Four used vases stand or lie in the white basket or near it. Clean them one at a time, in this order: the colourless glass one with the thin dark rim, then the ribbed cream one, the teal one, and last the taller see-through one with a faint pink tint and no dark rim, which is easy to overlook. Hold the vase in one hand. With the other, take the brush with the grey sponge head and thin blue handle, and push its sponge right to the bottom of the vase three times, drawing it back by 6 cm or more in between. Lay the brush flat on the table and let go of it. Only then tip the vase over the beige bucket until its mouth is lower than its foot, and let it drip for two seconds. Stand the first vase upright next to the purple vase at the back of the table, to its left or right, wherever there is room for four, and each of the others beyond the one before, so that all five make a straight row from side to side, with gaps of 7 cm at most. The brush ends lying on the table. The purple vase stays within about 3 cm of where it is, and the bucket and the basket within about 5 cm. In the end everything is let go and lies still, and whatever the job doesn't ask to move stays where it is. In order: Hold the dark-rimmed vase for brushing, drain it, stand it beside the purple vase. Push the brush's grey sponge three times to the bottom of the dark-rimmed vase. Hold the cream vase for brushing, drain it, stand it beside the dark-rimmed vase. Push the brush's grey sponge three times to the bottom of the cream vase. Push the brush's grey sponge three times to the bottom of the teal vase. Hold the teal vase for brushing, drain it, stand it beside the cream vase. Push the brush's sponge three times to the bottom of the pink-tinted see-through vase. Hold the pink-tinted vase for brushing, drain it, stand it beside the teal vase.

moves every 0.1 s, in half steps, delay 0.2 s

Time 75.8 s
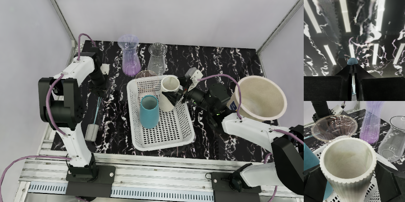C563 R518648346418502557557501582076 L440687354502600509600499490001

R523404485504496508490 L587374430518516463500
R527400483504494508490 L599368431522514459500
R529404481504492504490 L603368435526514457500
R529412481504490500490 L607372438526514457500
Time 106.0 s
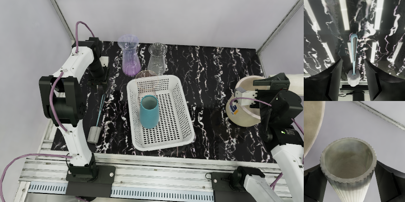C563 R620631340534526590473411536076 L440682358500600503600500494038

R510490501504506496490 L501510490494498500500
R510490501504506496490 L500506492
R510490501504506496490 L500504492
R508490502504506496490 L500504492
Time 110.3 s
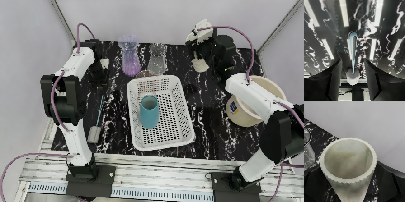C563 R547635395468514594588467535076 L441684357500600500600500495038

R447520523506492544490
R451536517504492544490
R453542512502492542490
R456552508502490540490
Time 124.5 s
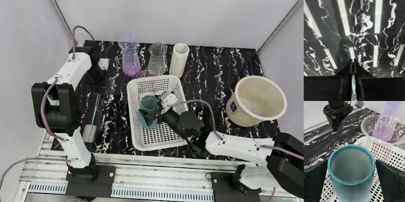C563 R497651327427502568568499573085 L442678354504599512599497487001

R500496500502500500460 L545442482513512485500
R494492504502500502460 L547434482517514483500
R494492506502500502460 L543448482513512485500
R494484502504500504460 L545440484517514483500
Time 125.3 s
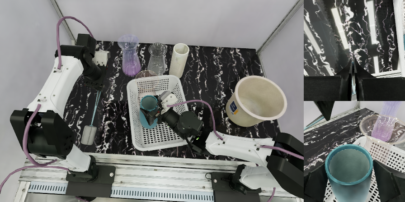C563 R497651327428502569569498573075 L449659347515595527597491479001

R494474502504500508490 L546424506525514483500
R494448502507500512490 L552406503531514480500
R494424502511500513490 L558392501537516478500
R494392502513500521490 L564386493537516476500
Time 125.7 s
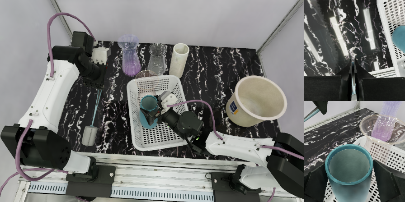C563 R497651327428502569569498573075 L453649344521591536596488473001

R494358502517500527490 L566382489537516474500
R498348498519498527490 L564388489535514474500
R500350498522498531490 L552422497523510479500
R498350498522498533490 L540454506513506483500
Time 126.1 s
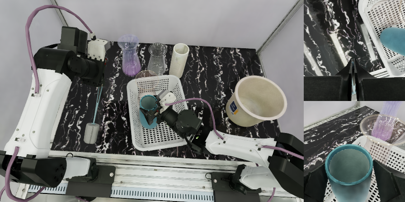C563 R497651327428507569569498573075 L458633340530581550593487465001

R496352500524498537490 L531478516505504488500
R496350502526498537490 L527488521503504490500
R496350502526498539490 L527488523503504490500
R496350502526498539490 L525488523503504490500
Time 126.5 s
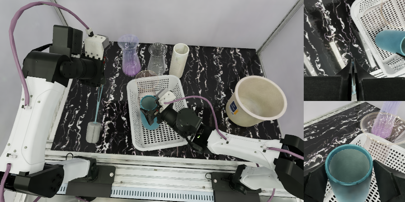C563 R497651327428509568569497573075 L460629338533578553592486463001

R496350502526500539490 L525488523503504490500
R496350502526500539490 L525488523503502490500
R496350502526500539490 L525488525503502490500
R496350502526500539490 L525488525503502490500
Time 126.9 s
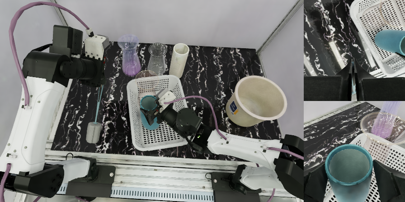C563 R497651327428509568568497573075 L460629338534578553592486462001

R496350502526500539490 L525488525504502492500
R496354502526500539490 L525488525504502492500
R498360500524498535490 L535460514513506487500
R500394498519498527490 L537452514515506485500
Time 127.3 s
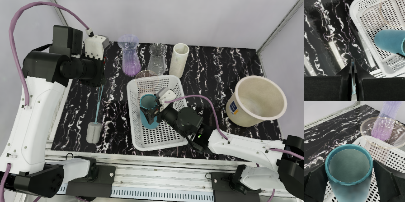C563 R497646327427506569569498573075 L460629338534578553592485463001

R504418494515494517490 L546426506523510481500
R507432488511490511490 L552404499531512476500
R509440488510490507490 L550408499529512479500
R513434481510486505490 L552402499533512476500
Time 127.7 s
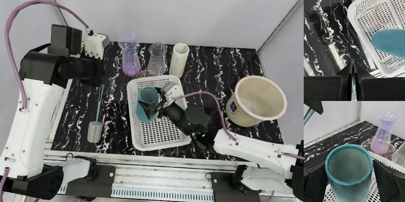C563 R497634326426496567567499574075 L463624337537574556590485460001

R515434477512482505490 L552398503535512476500
R513442477512482503490 L553408509531512478500
R511450475512478501490 L555396509535512476500
R507458476512476499490 L554388507539512476500
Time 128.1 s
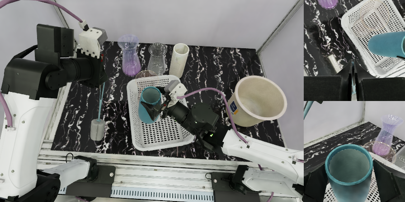C563 R500628323422496562563498578075 L466613332544564563588485454001

R503464480510478499490 L551396509535512476500
R503468480510476499490 L550388503537512476500
R501468478510474501490 L548382502539512476500
R499468482510476503490 L546396506535510478500
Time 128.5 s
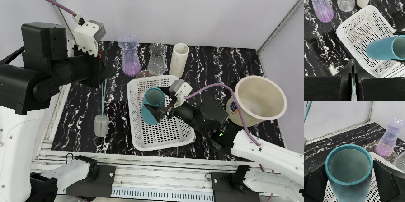C563 R501626320416499555555495584075 L470603330550554568585486449001

R497468482512474503490 L544392504537510478500
R493468482512472501490 L542386502537508478500
R493468486512476503490 L538396506533506480500
R491472486510474501490 L540388504537508478500
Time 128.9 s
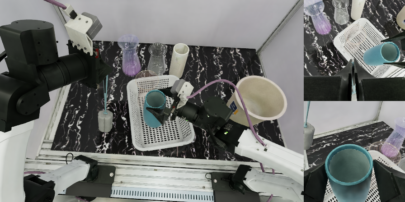C563 R502627318411502545545494589075 L474592326556543571581488443001

R489480487508474500490 L542386502537508476500
R489482489508476500490 L540398504533508478500
R490496493506474496490 L544386502535508476500
R488514495502470492490 L548380502537508474500
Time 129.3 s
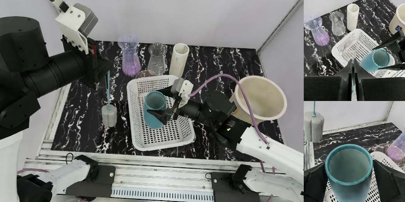C563 R501625315407504536535494593075 L478582322562531572578491438001

R488516499502476492490 L542396508531508476500
R486522499500474492490 L551396511531508474500
R488526495497472490490 L559398515529508475500
R490524495497470490490 L570388506531512470500
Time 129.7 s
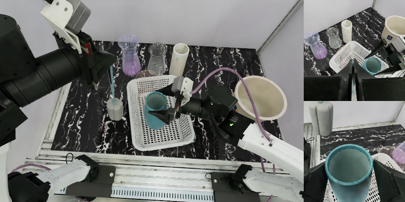C563 R502625314404507526525493596075 L481572318566519572574494433001

R490524497498474492490 L574378498534514464500
R490520499500480494490 L554398505528508469500
R490540495494486494490 L558412505524506467500
R492556494488492491490 L562422503520506467500
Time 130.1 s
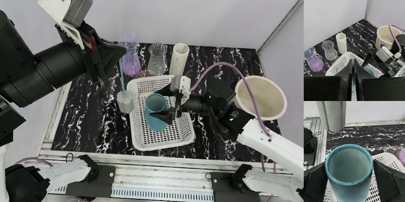C563 R502626313402511516515494599075 L489562316573507568568496427001

R492554498488494493490 L558434505516506469500
R494554500490496493490 L548446504515506471500
R492550502490496495490 L532450502514502469500
R492550502490496495490 L528466501513502473500
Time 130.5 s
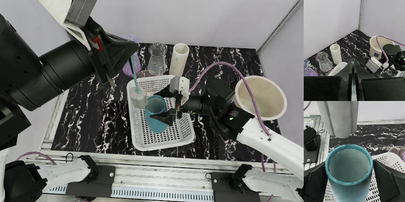C563 R502627312402512514513495599075 L495558314576498565565495424001

R492550502490496495490 L526472501513502475500
R492550502490496495490 L524472507511502477500
R492550502490496495490 L527476511509502480500
R492550502492496494490 L529476513507502482500
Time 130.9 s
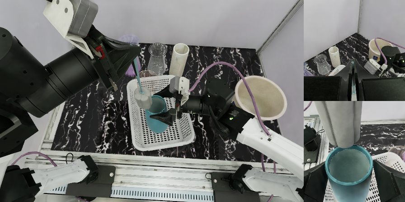C563 R502627312402512514513495599075 L495561313576494565565495424001

R492550502490496495490 L529474511507502482500
R492550502490496495490 L527474511505502486500
R492550502490496495490 L527476511503504488500
R492550502492496494490 L525480513502504492500
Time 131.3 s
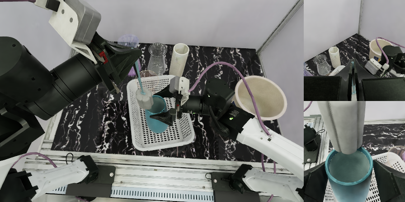C563 R502627312402512514513495599075 L495563313575493566565495424001

R492550502490496495490 L527482513502504492500
R494546502492496494490 L527480511502504492500
R496530500494496496490 L527482513502504492500
R496524500 L527480513502504492500
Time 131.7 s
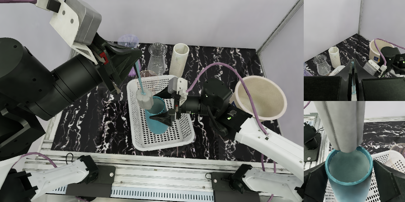C563 R501631312402515513513497599075 L495563313575493566565495425001

R496522500 L527480513502504492500
R496522500 L527480511502504492500
R496524500 L527480511502504492500
R496524500 L527480511502504492500
R496522500 L527480513502504492500
R496524500 L527480513502504492500
R496522500 L522478509504504492500
R496522500 L518474505503504490500
R496522500 L514470501505504490500
